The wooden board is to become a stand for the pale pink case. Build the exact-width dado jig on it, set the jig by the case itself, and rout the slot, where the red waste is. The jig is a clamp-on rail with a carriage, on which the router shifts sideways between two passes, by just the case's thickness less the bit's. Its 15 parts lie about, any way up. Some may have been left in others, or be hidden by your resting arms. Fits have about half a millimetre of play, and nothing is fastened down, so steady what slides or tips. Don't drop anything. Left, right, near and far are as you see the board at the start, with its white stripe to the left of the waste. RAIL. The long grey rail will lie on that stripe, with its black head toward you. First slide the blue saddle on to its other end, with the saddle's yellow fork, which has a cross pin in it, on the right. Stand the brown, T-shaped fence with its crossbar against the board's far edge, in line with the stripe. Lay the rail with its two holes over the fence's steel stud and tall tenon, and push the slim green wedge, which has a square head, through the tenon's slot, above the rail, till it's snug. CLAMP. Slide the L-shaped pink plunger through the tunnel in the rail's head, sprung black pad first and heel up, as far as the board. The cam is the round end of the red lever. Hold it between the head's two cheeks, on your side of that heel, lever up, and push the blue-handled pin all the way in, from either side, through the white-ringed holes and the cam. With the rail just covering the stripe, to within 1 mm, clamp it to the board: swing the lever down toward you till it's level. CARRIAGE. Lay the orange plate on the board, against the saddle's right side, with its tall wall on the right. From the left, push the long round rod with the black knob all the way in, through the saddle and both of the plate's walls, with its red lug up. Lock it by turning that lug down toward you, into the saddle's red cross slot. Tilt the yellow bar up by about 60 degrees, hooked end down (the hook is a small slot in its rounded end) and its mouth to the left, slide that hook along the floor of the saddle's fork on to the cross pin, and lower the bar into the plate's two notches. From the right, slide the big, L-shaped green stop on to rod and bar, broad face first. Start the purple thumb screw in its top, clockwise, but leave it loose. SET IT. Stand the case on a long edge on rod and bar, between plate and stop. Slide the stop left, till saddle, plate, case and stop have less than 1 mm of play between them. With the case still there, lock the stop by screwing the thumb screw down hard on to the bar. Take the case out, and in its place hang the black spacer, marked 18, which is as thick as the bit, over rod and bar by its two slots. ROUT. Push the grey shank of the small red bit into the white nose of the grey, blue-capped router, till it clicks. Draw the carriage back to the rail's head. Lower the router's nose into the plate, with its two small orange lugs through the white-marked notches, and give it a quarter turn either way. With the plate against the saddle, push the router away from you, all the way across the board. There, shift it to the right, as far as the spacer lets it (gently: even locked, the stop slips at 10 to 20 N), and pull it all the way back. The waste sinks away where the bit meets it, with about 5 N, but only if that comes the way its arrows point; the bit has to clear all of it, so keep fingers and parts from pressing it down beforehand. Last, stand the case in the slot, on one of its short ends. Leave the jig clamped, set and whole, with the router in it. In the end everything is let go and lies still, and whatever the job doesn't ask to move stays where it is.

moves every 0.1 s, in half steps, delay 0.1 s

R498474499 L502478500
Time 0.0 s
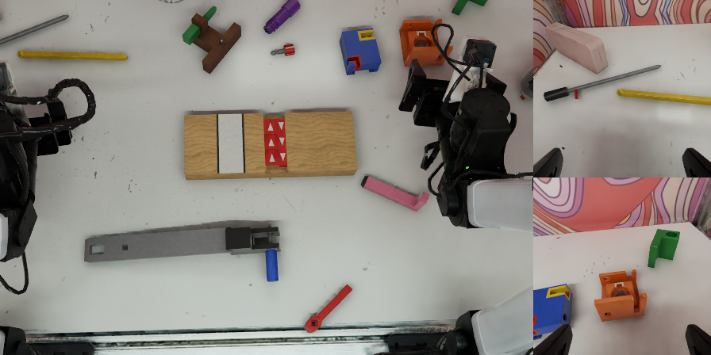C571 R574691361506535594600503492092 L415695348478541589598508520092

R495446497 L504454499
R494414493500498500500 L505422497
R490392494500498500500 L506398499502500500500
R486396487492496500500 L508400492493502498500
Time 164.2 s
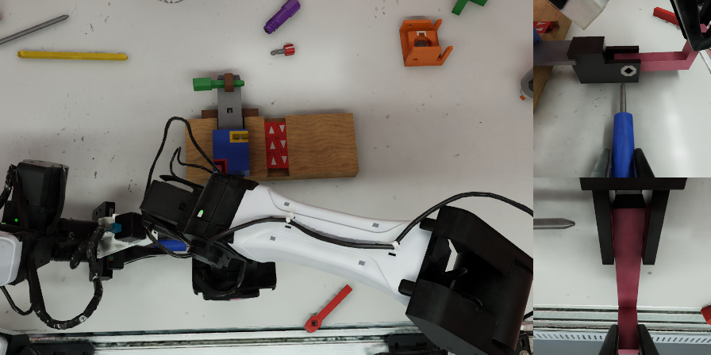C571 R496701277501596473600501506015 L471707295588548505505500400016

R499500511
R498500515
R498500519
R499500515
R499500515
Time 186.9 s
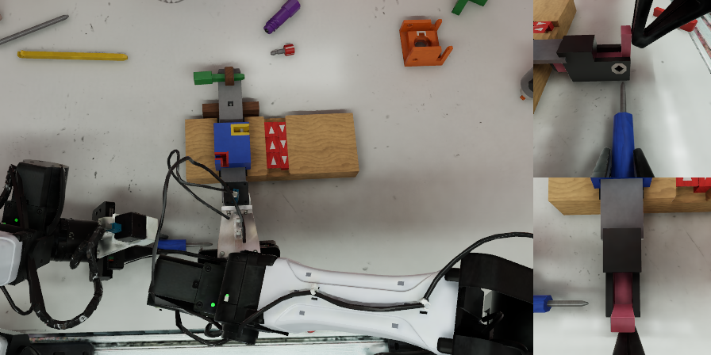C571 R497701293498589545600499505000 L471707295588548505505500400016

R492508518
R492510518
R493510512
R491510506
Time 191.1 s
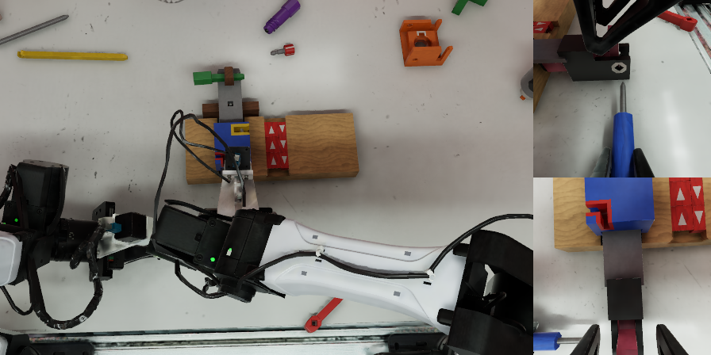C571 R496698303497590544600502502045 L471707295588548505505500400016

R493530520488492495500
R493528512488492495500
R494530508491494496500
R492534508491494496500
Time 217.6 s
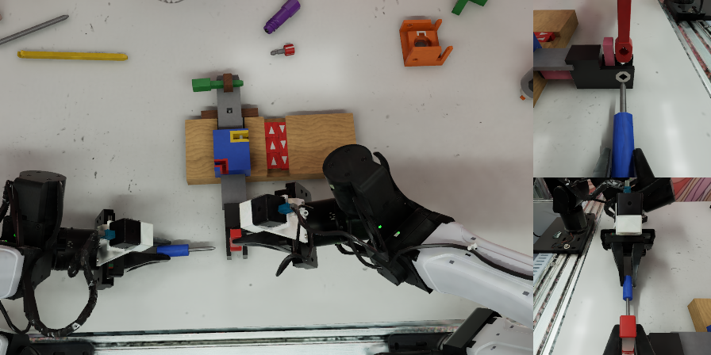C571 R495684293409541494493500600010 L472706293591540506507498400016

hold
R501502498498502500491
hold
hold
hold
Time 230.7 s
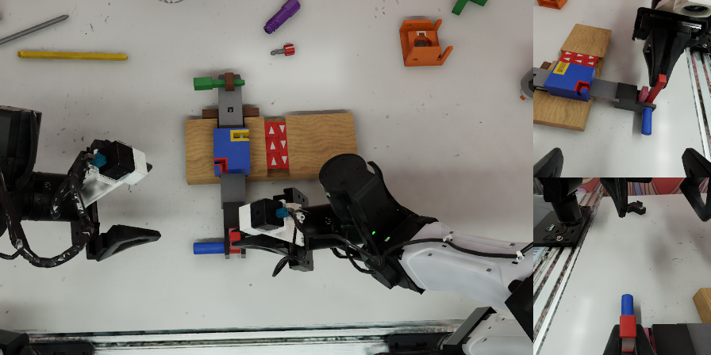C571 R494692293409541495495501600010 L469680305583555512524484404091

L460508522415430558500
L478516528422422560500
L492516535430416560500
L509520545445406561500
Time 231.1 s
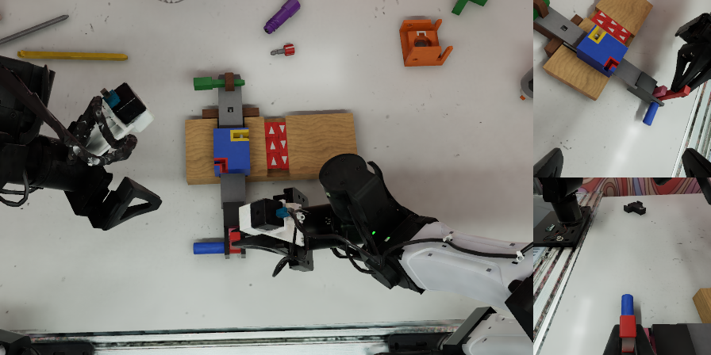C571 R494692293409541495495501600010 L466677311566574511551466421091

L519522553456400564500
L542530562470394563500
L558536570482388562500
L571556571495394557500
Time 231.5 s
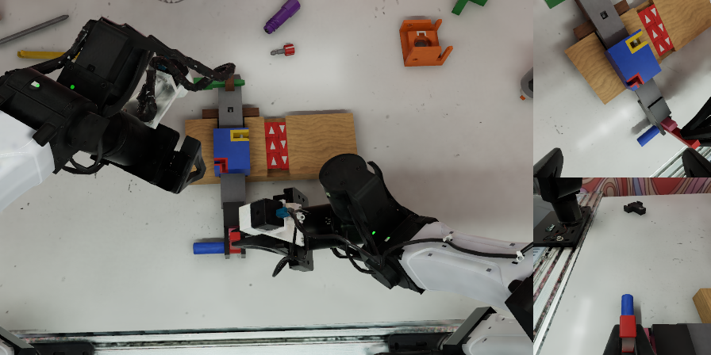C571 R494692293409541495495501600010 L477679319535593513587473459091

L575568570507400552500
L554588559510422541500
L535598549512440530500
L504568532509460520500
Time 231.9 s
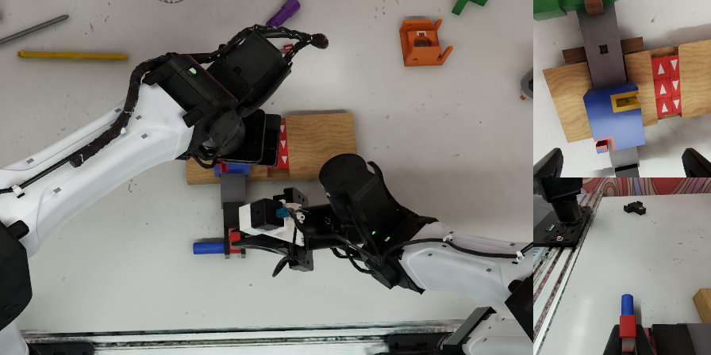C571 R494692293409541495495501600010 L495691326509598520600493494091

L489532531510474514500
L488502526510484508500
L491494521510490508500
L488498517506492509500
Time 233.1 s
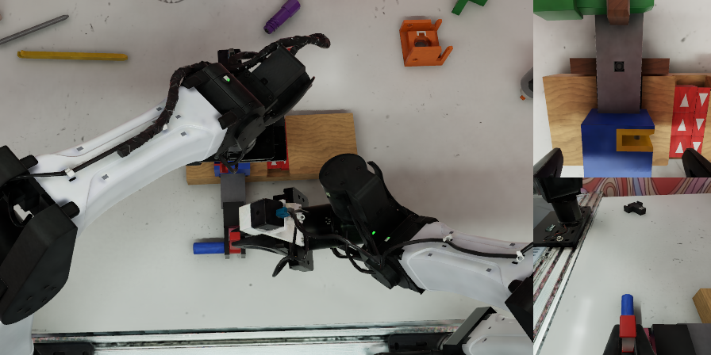C571 R494692293409541495495501600010 L494697330497597525600501508091

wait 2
R500500492513500501491
R498502484523498503491
R501504477538500503491
R504510474546500501491
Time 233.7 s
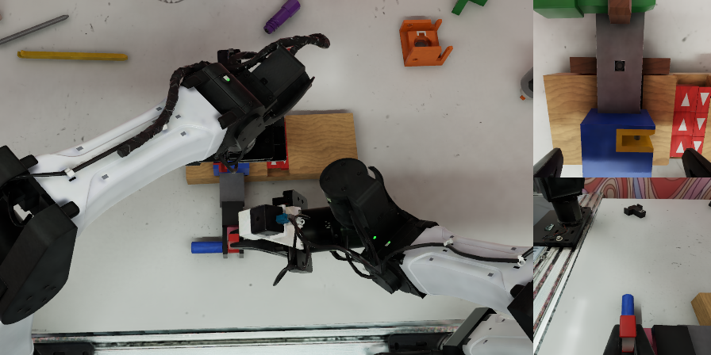C571 R494691292408539498495494600010 L494697330497597524600501508091

R505514472556502501491
R505518470562502501491
R505520470566502502491
R503520470568500502491
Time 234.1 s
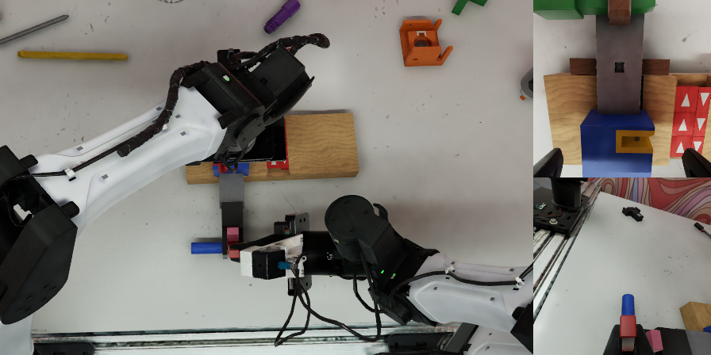C571 R494692289408538508496470595010 L494697330497597524600501508091

R502522473566500502491
R502520475566500502491
R504512483548500503491
R504508491529500501491
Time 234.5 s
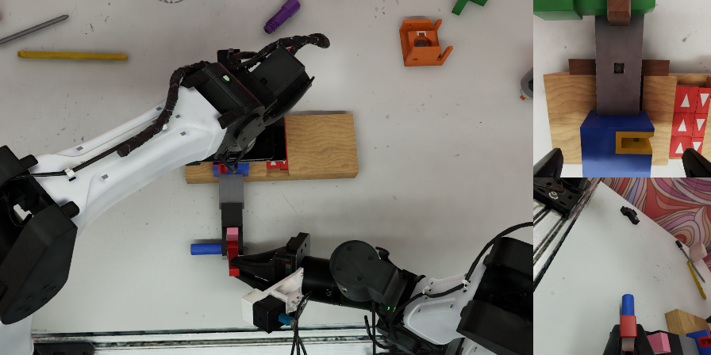C571 R494695284407531521497438578010 L494697330497597524600501508091

R505504495516498498491
R503504497510498498491
R503504497508498498491
R503504497508498498491
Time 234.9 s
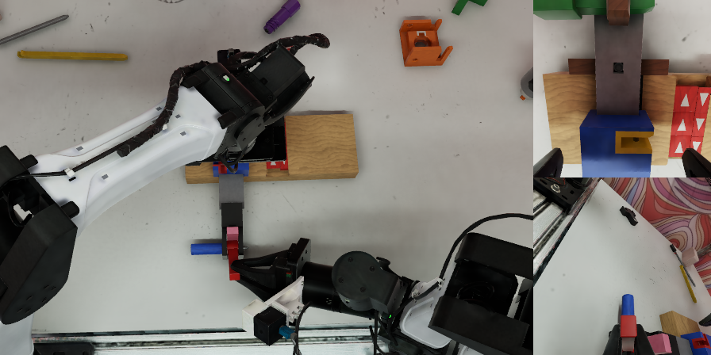C571 R494696283407529523497433574010 L494697330497597524600501508091

R503504497506498499491
R503504497
R502504500
hold
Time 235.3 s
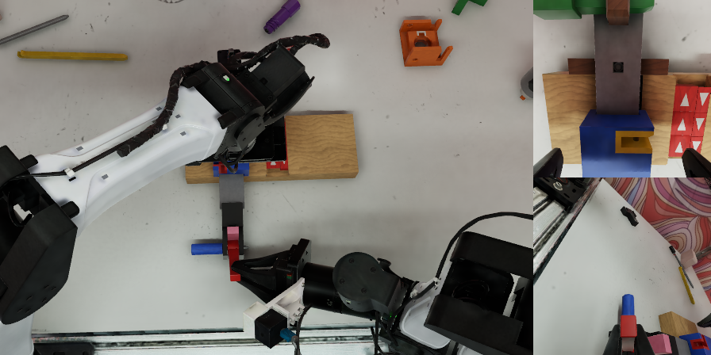C571 R494696283407529523497431572010 L494697330498597524600500508091

hold
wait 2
R501498506489502499491
R503496512479502497491
R502492516464500496491
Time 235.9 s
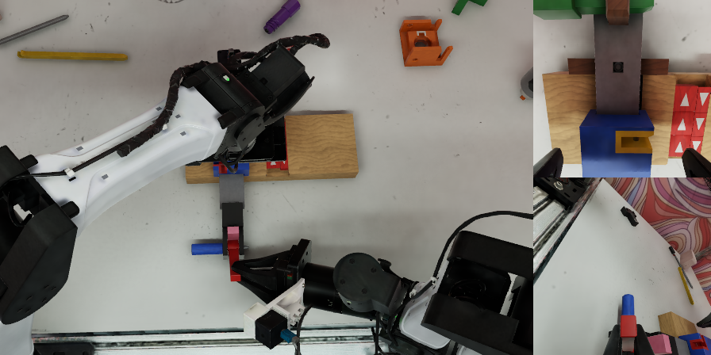C571 R494696283407529523496431572010 L494697330498597524600500508091

R498490519450500496491
R497492523435500495491
R495492528424500494491
R497494530418500493491
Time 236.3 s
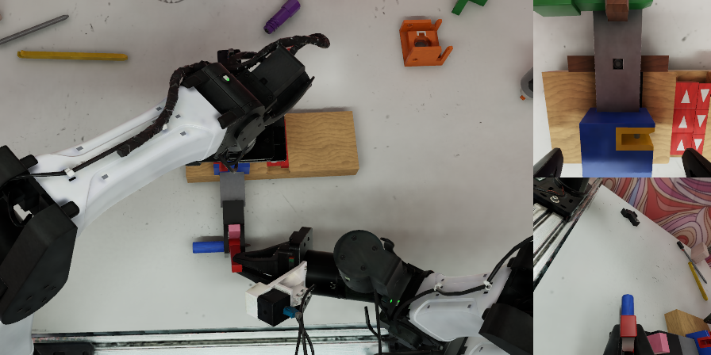C571 R495693285407532517495442582010 L494697330498597524600500508091

R496494528414500492491
R501496522418500493491
R505498519424500494491
R506502509443500493491
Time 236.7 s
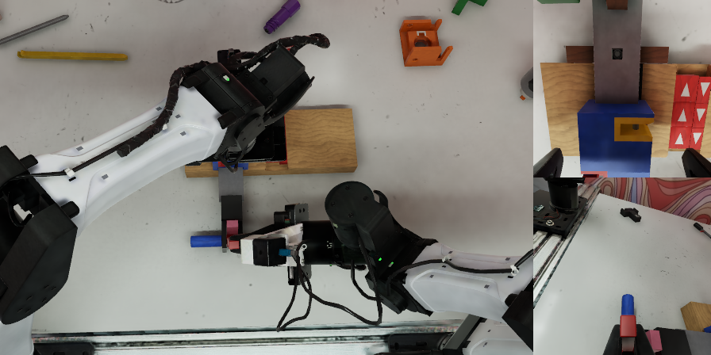C571 R494691292407537505495475597010 L494697330498597524600500508091

R504506501457500494491
R503508495469500493491
R502510493474500494491
R504510493474500494491
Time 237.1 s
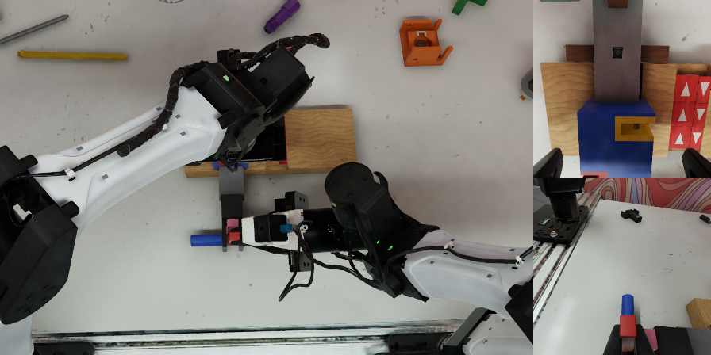C571 R494690294407537500494485599010 L494697330498597524600500508091

R504510493474502494491
R504510493478500493491
R504510491482500494491
R505512488486498495491
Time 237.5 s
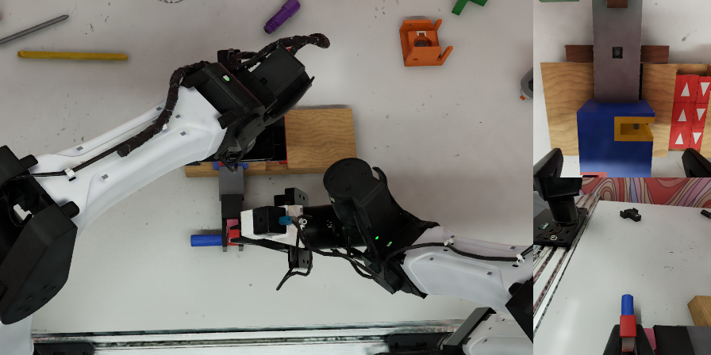C571 R494690295408538499496491600010 L494697330498597524600500508091

R505512488491498496491
R503510487493498498491
R503508489495496497491
R502506491
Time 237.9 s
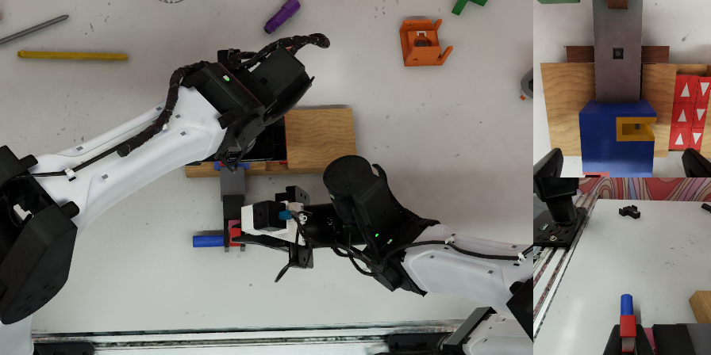C571 R494691295408539499497495600010 L494697330498597524600500508091

R502506491
R501502494
hold
hold
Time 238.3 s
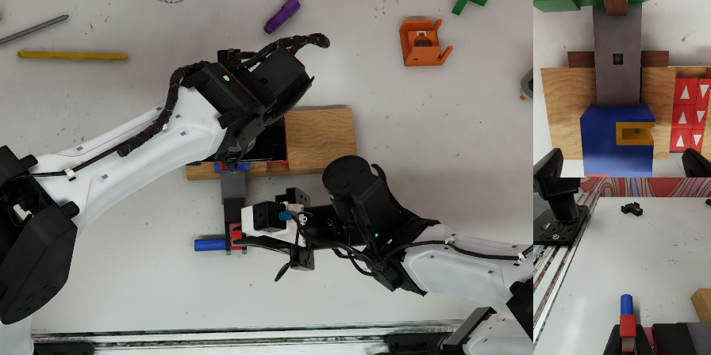C571 R495692294408540498496497600010 L494697330498597524600500508091

hold
R500498500
R501498504
R502496508
R503496512
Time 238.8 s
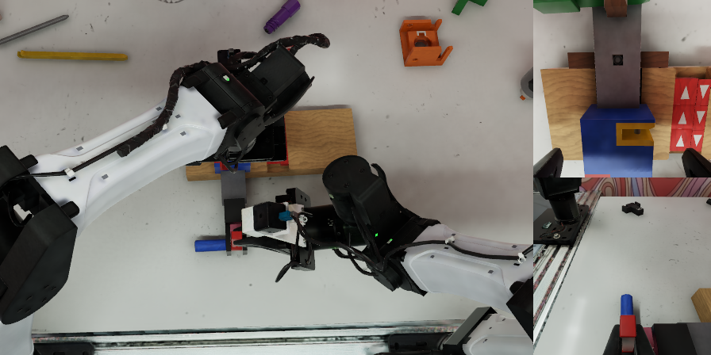C571 R495692294409540497495497600010 L494697330498597524600500508091

R501496512
R500496510
R499496511
R499496511
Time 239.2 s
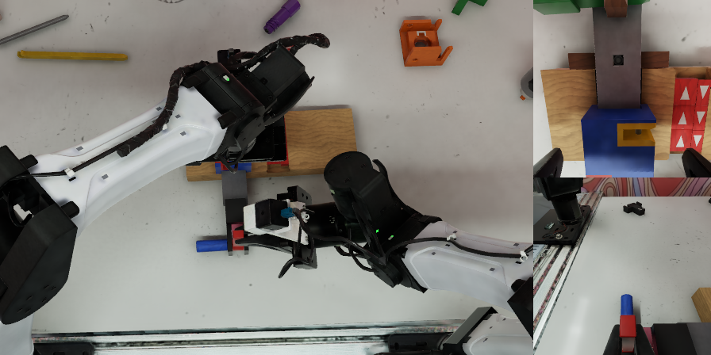C571 R495692294409540496495498600010 L494697330498597524600500508091

R499496511
R499498511
R498496509
R498496509
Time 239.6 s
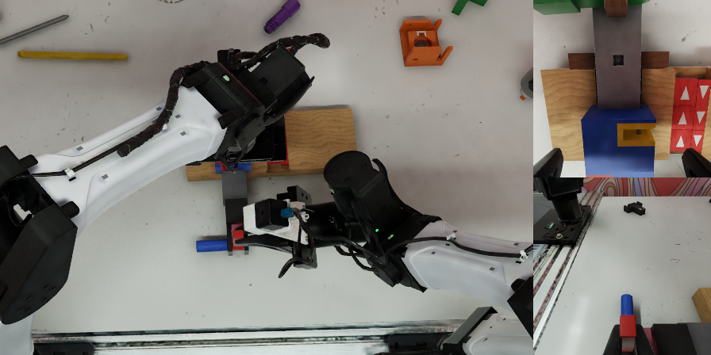C571 R495692294409540495494498600010 L494697330498597524600500508091

R498496507
R498496507
R497498505
R498498507
R498498507
R498496507
R499496506
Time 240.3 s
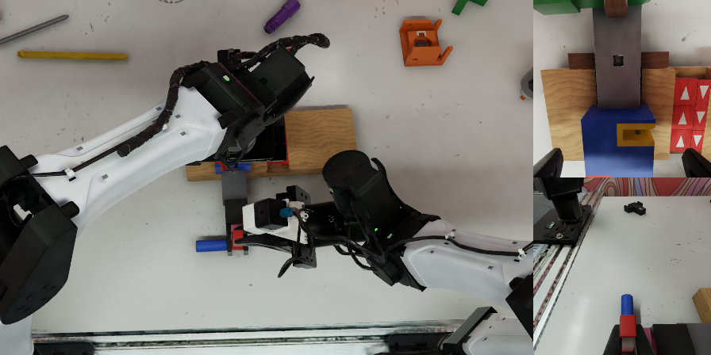C571 R495692294409540495494498600010 L494697330498597524600500508091

R499496506
R499496506
R497496505
R499496504
R498496499513502503491
R498498492521502503491
R501502487532502503491
R504504483540504503491
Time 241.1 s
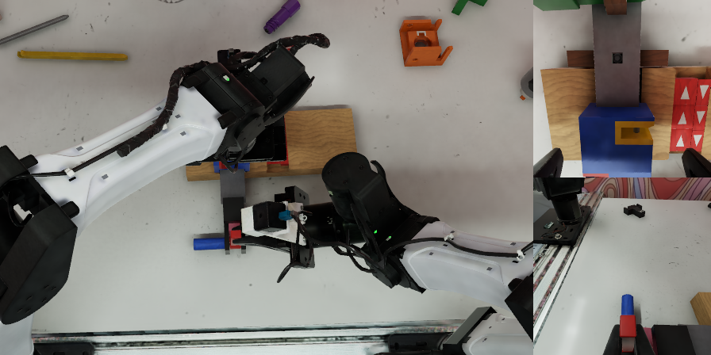C571 R494691294408540497494493600010 L494697330498597524600500508091

R505502480548504505491
R507504478555504505491
R507506478557504507491
R507506478559504506491
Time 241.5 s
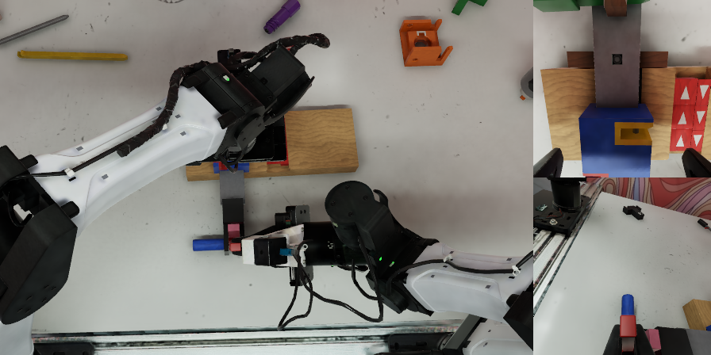C571 R494693290408538506494471596010 L494697330498597524600500508091

R507510480561502506491
R505510480561502506491
R506512484559502506491
R506512484559504504491
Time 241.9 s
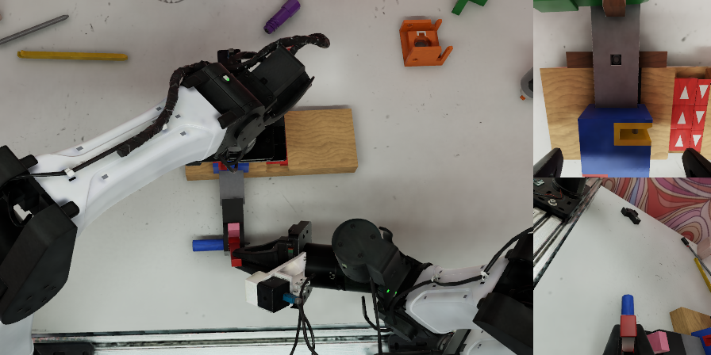C571 R494694287407532516496446584010 L494697330498597524600500508091

R508508490544502502491
R509504496529504499491
R510502500516502498491
R510502500510502500491
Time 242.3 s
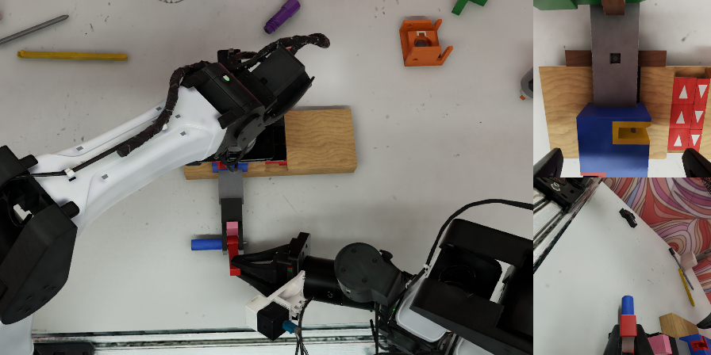C571 R494696285406527521496431573010 L494697330498597524600500508091

R510500500508502500491
R510500500508502500491
R510500500508502498491
R506498501
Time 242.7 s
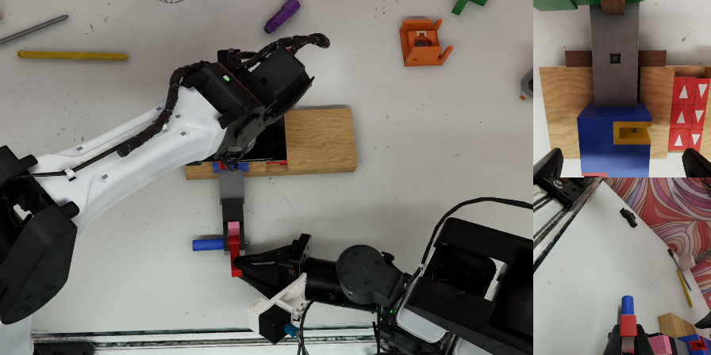C571 R495696284406527521496429571010 L494697330498597524600500508091

hold
hold
hold
hold
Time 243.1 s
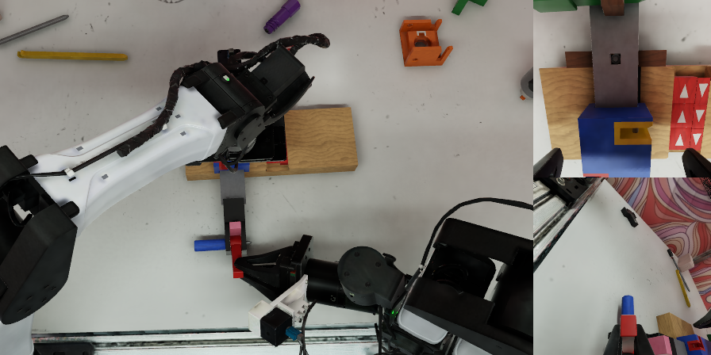C571 R495696284406527522495428569010 L494697330498597524600500508091

hold
hold
hold
hold
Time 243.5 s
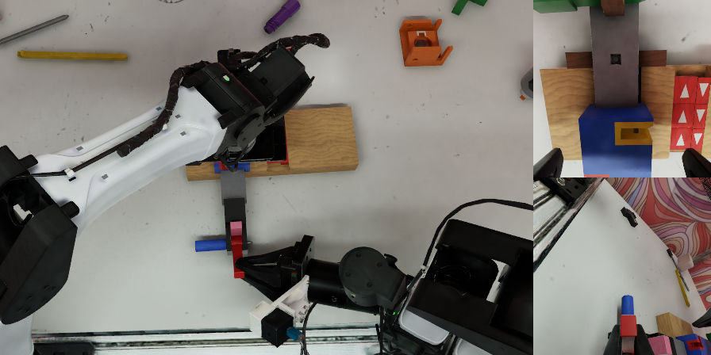C571 R495696284406527522495428569010 L494697330498597524600500508091

hold
hold
R499498506492502502491
R500496510488502501491
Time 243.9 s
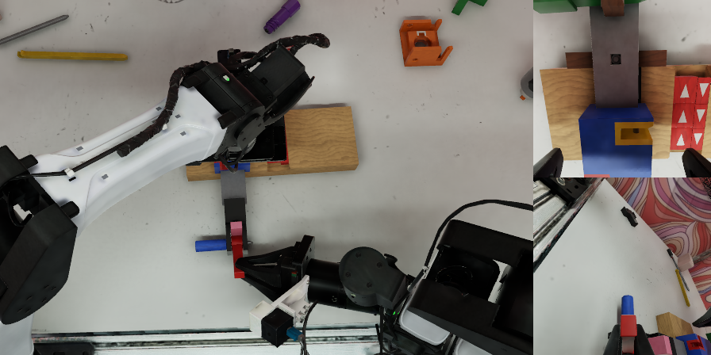C571 R496696284406527522495428569010 L494697330498597524600500508091

R499494511482502500491
R499492511477500499491
R497494511471500499491
R495494512468498497491
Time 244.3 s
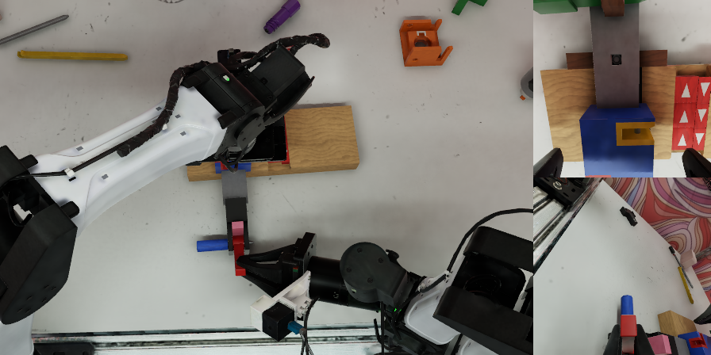C571 R496695285406529521496433574010 L494697330498597524600500508091

R495496514464498496491
R495498514464498496491
R493498514462500497491
R493498514462500497491
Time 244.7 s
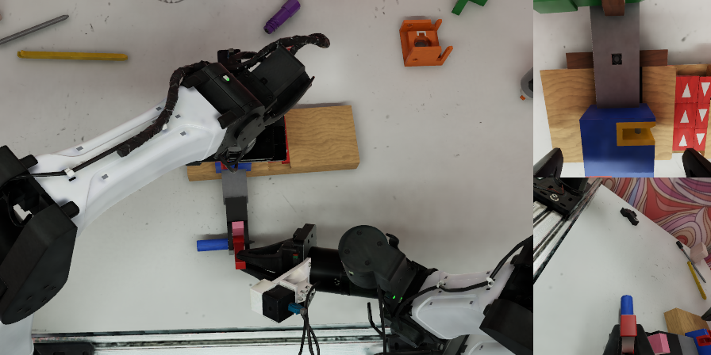C571 R496694287407532516495444583010 L494697330498597524600500508091

R494494516463498499491
R494492516463498499491
R494494516463498499491
R495492514463498499491
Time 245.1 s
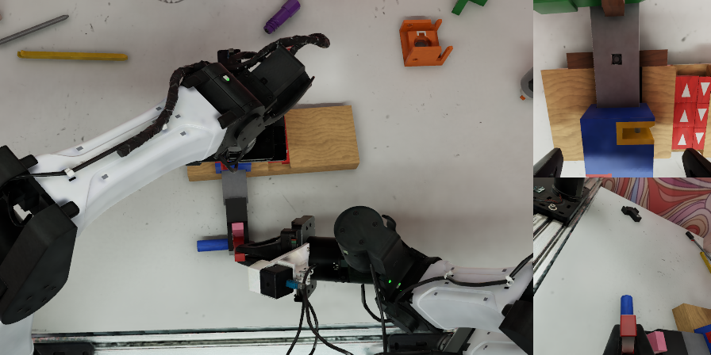C571 R496693289407536511495458590010 L494697330498597524600500508091

R494494510471498499491
R495496505479498499491
R495496503487498499491
R497498503492498500491
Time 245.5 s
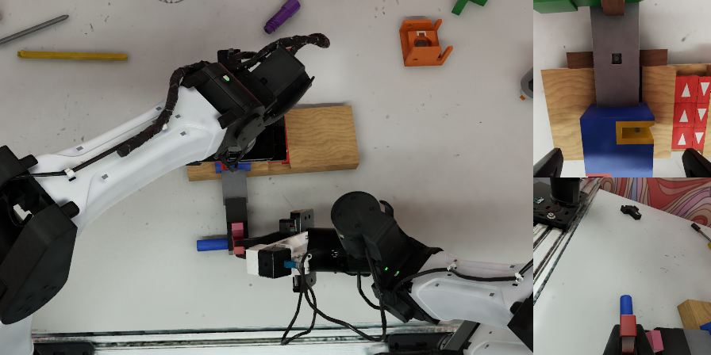C571 R496693290408537509495467594010 L494697330498597524600500508091

R497498503492498500491
R497498503492498500491
R497498503494498499491
hold
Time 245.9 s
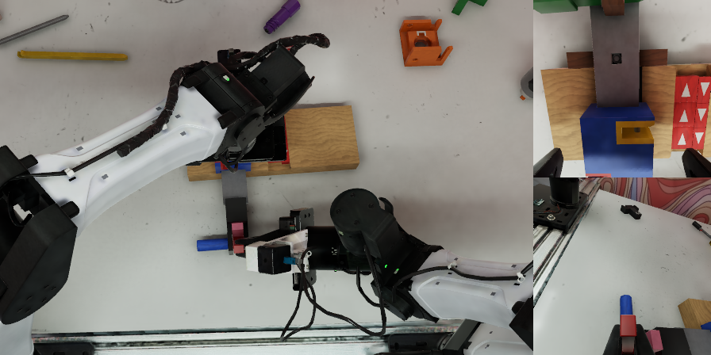C571 R495692291408538508495470595010 L494697330498597524600500508091

hold
hold
hold
hold
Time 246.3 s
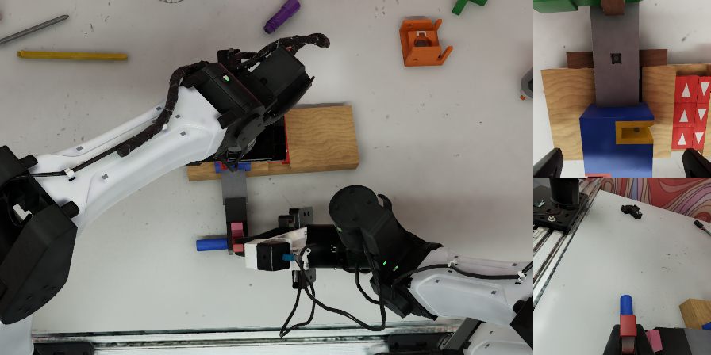C571 R495692291408538507495471596010 L494697330498597524600500508091

R502500500
R504500501
R504500501
hold
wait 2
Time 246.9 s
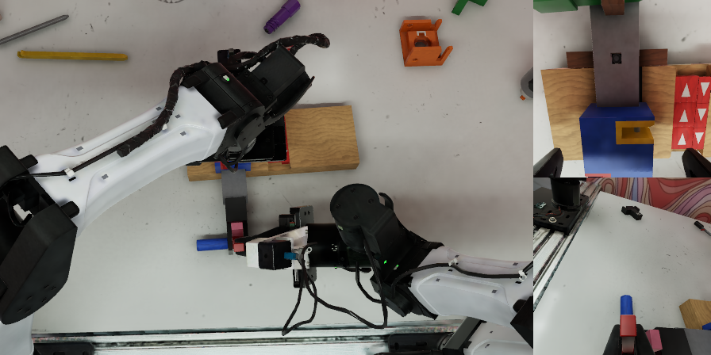C571 R495692291408538506495471596010 L494697330498597524600500508091

R504500501
R506502501
R506502501
R506500501
R504500501
R504502501
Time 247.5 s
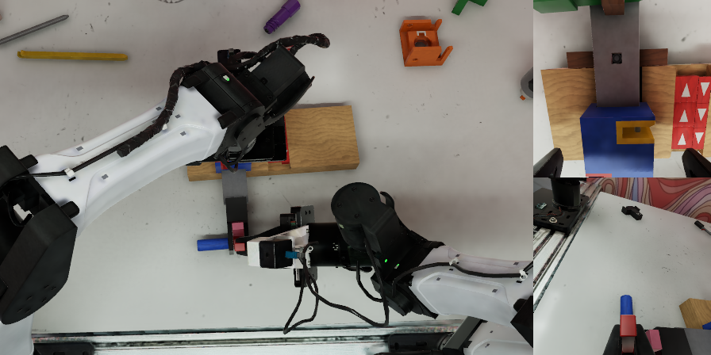C571 R496692291408538506495472596010 L494697330498597524600500508091

R504502499
R504502499
R504502499
R504502501
R504502499
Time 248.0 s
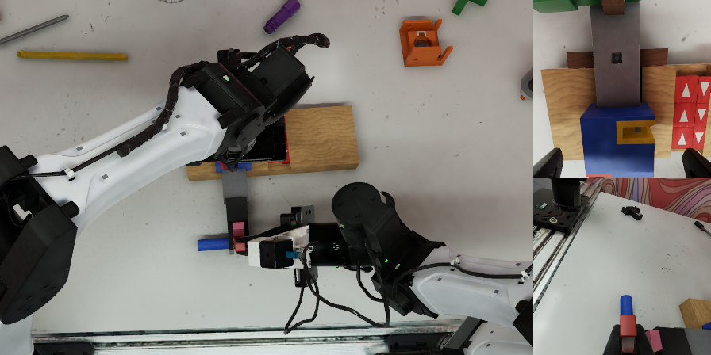C571 R496692291408538506494472596010 L494697330498597524600500508091

R504502499
R502502500
hold
hold
